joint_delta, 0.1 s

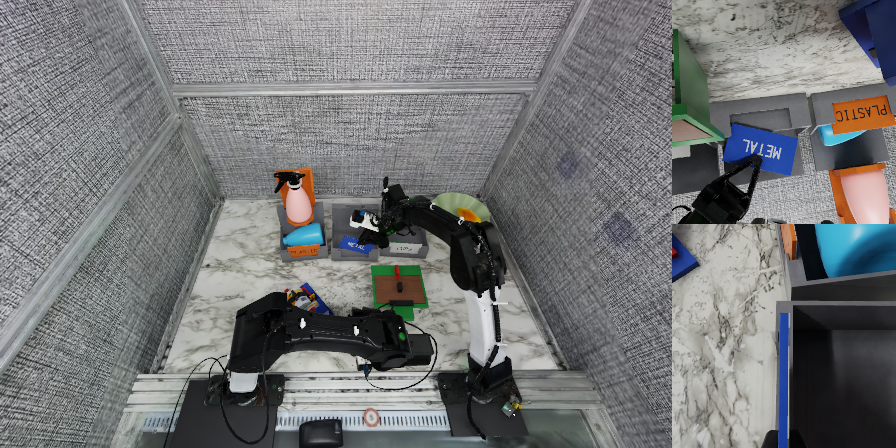R joints 21 126 101 -45 -42 -58, 419 -20 109, 1 72 -69, 100 -3 -2, 4. L joints -86 108 82 -75 -51 88, 156 3 150, 77 18 -60, -9 98 18, 25. Camera -156 56 856, 66 1 -75, -1 -100 -2

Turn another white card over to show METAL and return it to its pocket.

R492491498483522486496 L500500500500500500501
